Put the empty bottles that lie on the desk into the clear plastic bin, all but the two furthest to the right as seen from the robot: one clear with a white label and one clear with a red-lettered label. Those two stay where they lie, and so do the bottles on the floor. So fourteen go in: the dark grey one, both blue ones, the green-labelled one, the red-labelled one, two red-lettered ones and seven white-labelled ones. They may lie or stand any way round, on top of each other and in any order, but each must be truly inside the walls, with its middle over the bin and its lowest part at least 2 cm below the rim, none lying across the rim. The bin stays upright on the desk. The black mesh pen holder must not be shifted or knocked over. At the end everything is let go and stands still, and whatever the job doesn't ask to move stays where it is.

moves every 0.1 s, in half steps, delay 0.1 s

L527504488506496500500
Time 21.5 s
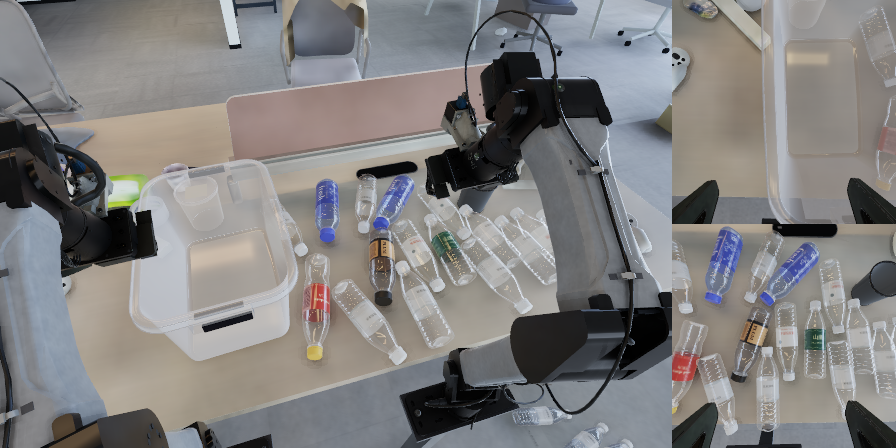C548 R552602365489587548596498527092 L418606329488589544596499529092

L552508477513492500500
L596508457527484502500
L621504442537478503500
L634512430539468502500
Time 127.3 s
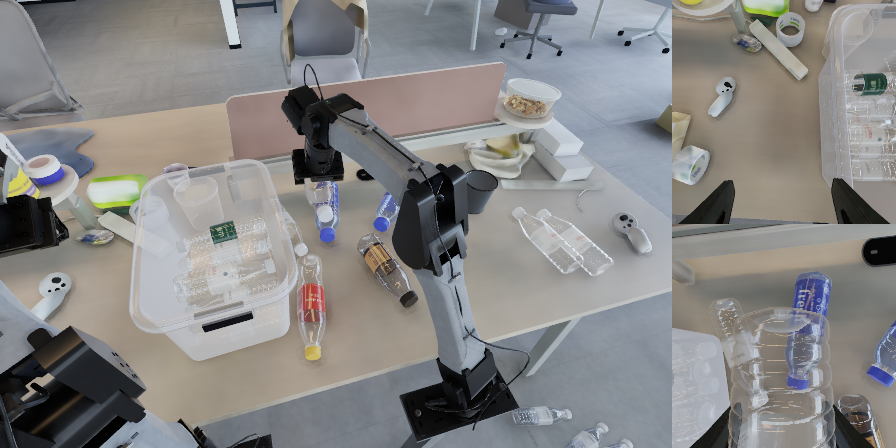C548 R485630400485589542597506521058 L390598329483584552595499532070

R381334367519464540500
R380362363517460533500
R381386359514456528500
R383420360513448519500
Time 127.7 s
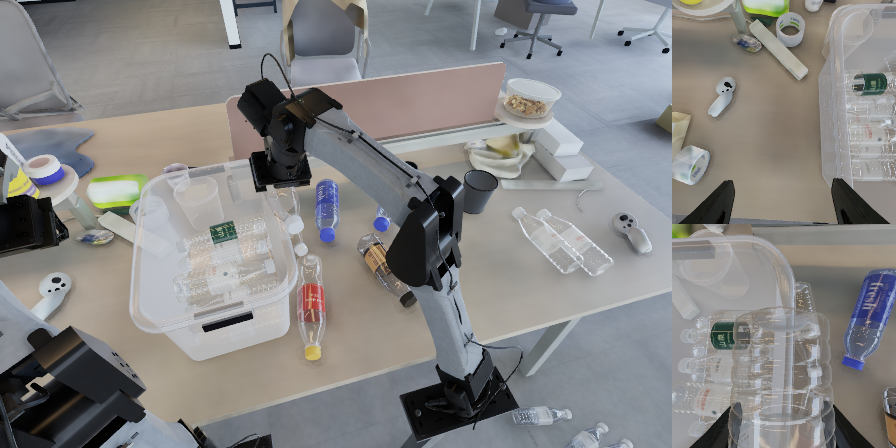C548 R462618378466586537589517543058 L390598329483584552595499532070

R384448364515442513500
R394488373518430504500
R399524383520420498500
R419570392522406490500
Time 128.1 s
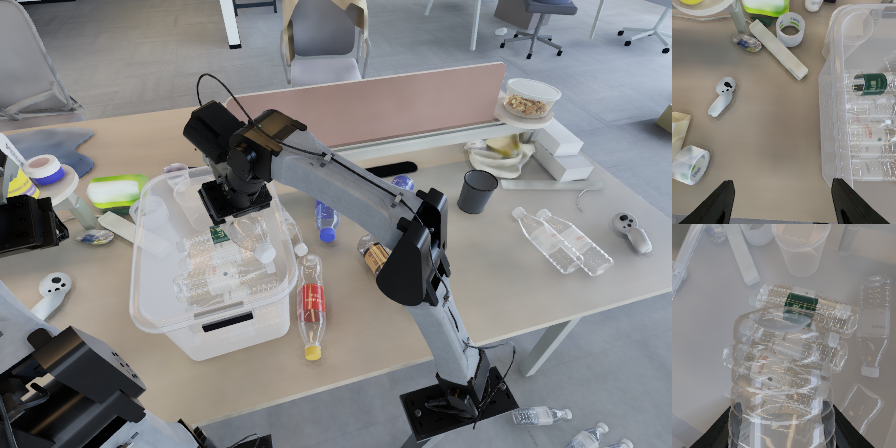C548 R446620359456585528573517566058 L390598329483584552595499532070

R432588398526394492500
R457594406530386497500
R469584412532380504500
R485564424530384512500
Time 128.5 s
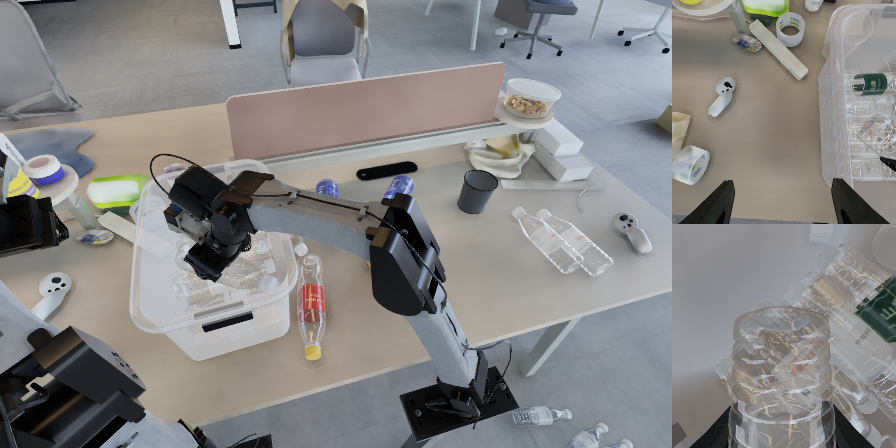C548 R438645346454588510534507594058 L390598329483584552595499532070

R487536435527392519500
R494522448523412520500
R493510462521428519500
R489496475517448518500
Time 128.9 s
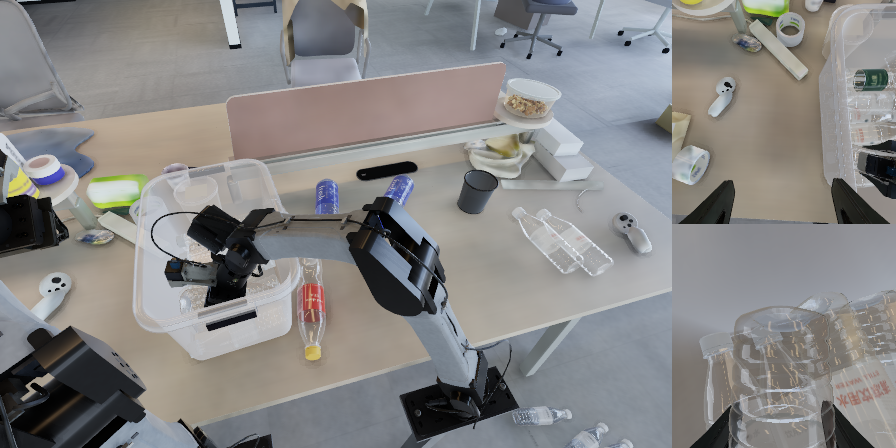C548 R438661336450586492485501599058 L390598329483584552595499532070

R490496486513464517500
R494492494511480512514
R498492499508488507513
R499488504507494504507
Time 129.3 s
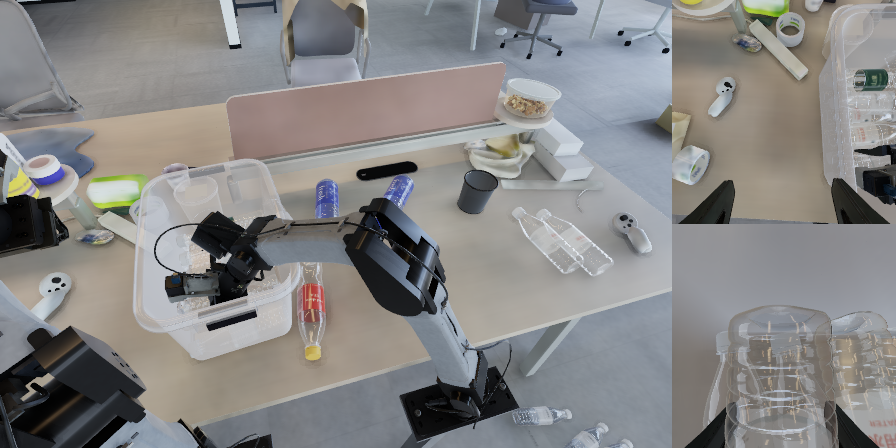C548 R437663333447584485468497595066 L390598329483584552595499532070

R491476508508496507500
R491476508508498507500
R491476510508498507500
R491476508506498506500
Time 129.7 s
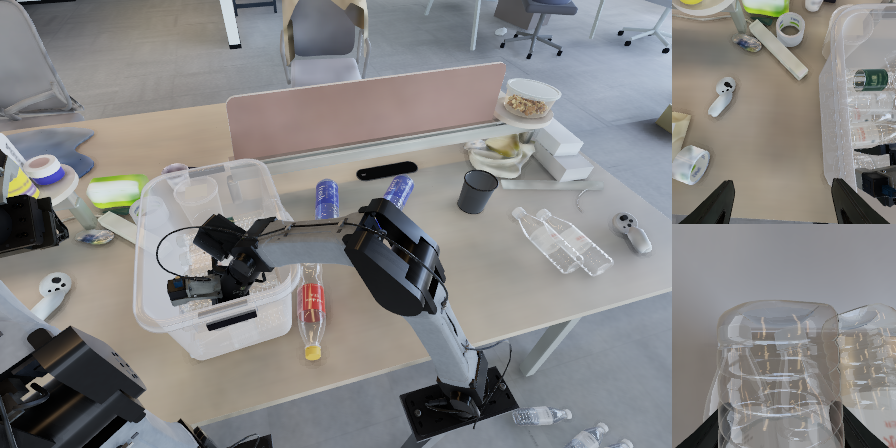C548 R437664333448584485467497594069 L390598329483584552595499532070

R491476508506500506500
R491478508506500506500
R493478508504500506500
R494478506
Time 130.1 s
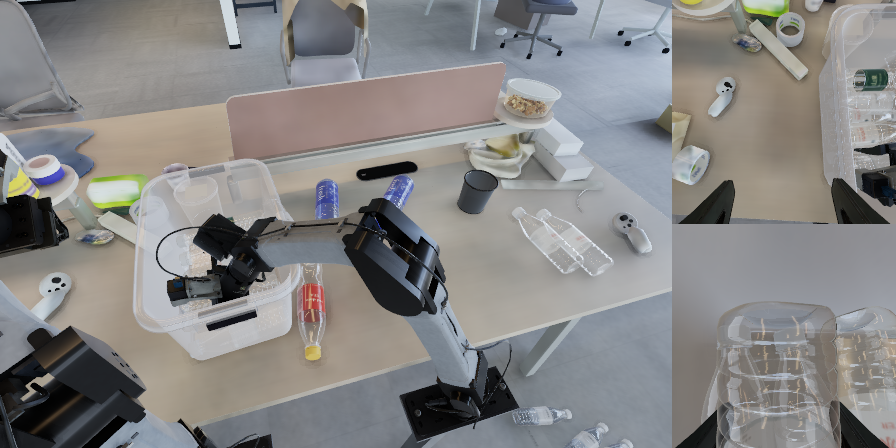C548 R437664333448584485466495594069 L390598329483584552595499532070

R494480504
R494480504
R494480504
R494480504
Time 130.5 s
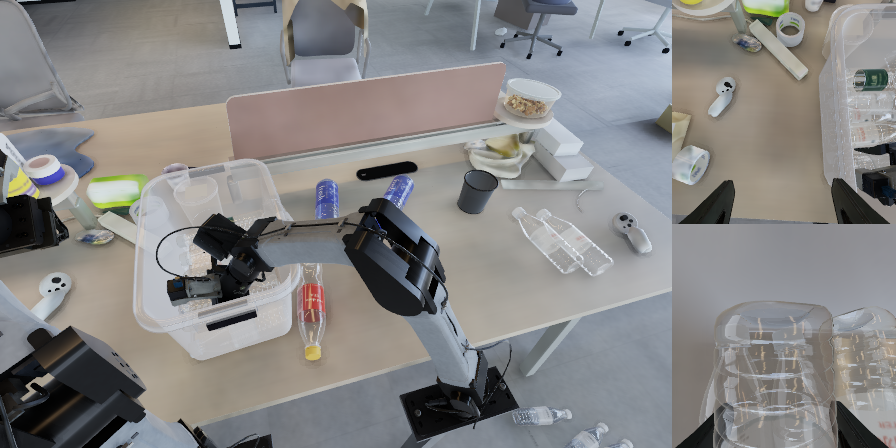C548 R437664334448584486466495594069 L390598329483584552595499532070

R496482501
R496484499
R497488497
R499492497
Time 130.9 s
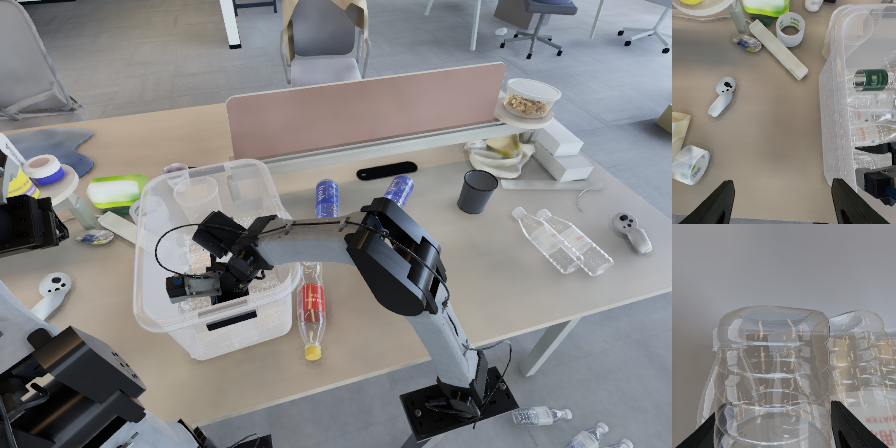C548 R437662334446583487467493594069 L390598329483584552595499532070

R499496497
hold
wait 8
R506476500500502500500
R510448503501504498500
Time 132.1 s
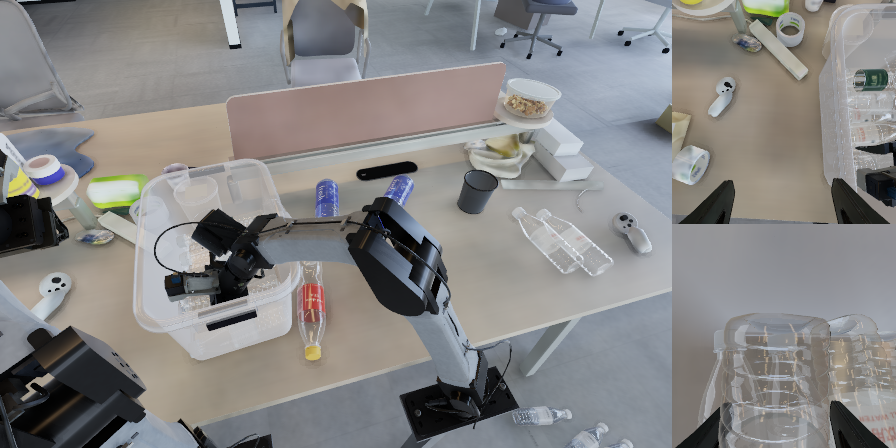C548 R437661334446583487466493594069 L390598329483584552595499532070

R524404524506514500500
R535370549511524504500
R551360575516536501500
R561366591520544498500
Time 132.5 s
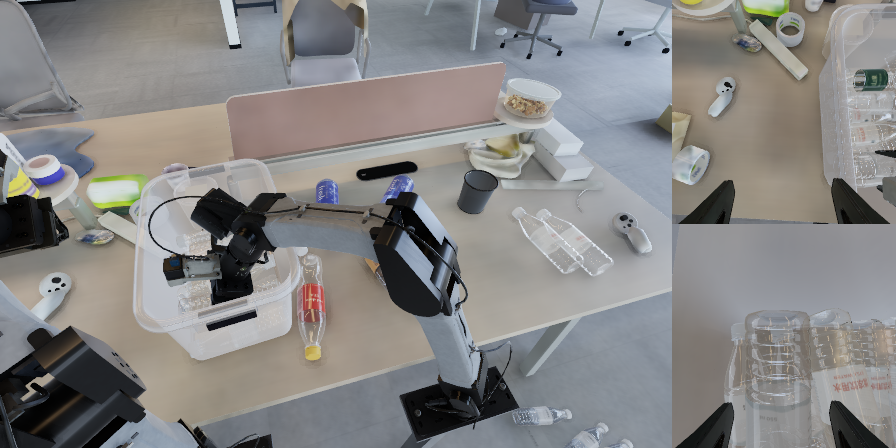C548 R442646336447584490472494596069 L390598329483584552595499532070

R573386599519552493523
R580402604516556490523
R591416609513564487511
R597422615511570485500
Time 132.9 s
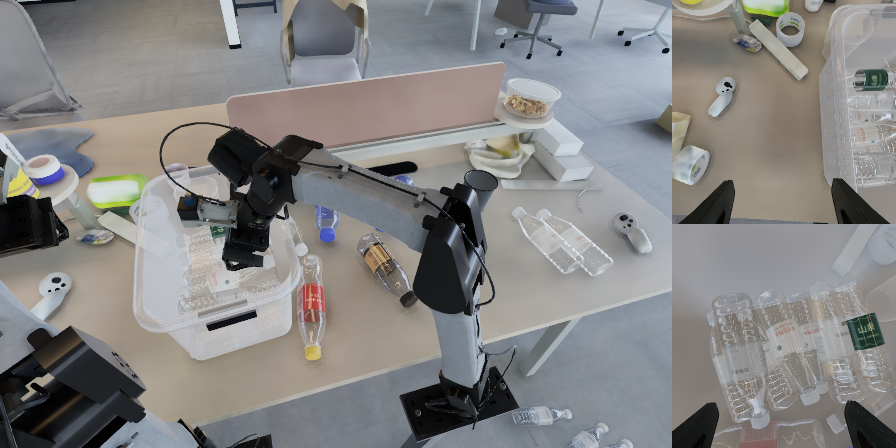C548 R454625350449586508495488599091 L390598329483584552595499532070

R608440621507578485500
R610456628502584486500
R616498630493590483500
R615528634488592484500
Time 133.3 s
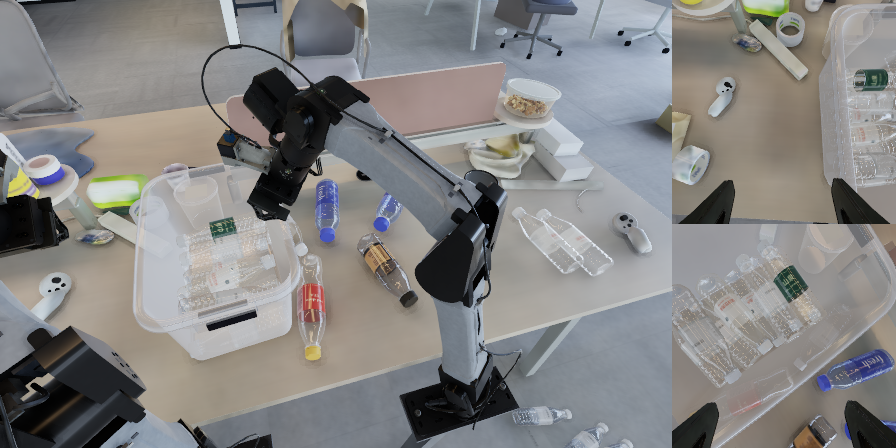C548 R472608366460587527532486594091 L390598329483584552595499532070

R613566631482594484500
R615582627481594488500
R615594619482594492500
R617602613485592495500
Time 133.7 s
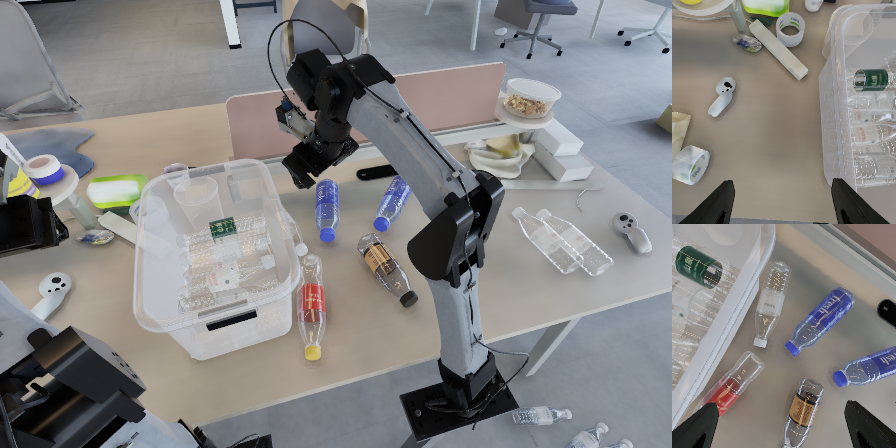C548 R491612386477591535571491570091 L390598329483584552595499532070

R614616608487590496500
R614632602484588497500
R614642596486586498500
R614648591488586498500
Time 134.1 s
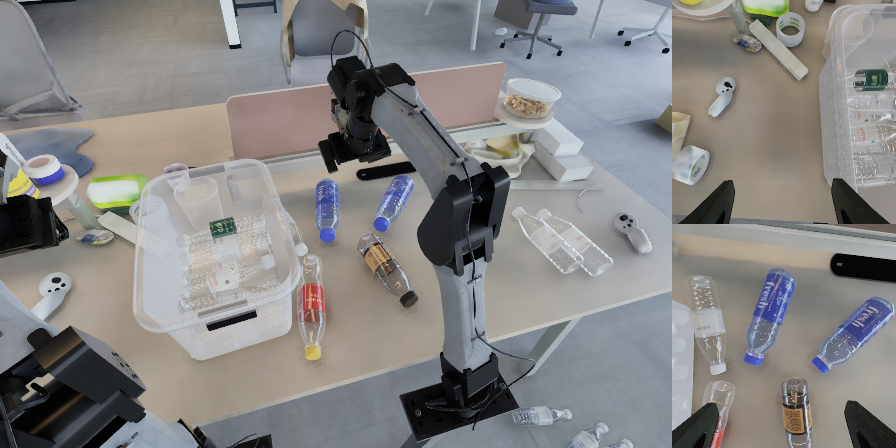C548 R509622403490591540595497531091 L390598329483584552595499532070

R613650585489584496500
R615652581490584497500
R607648572493578496500
R602642562493572496500
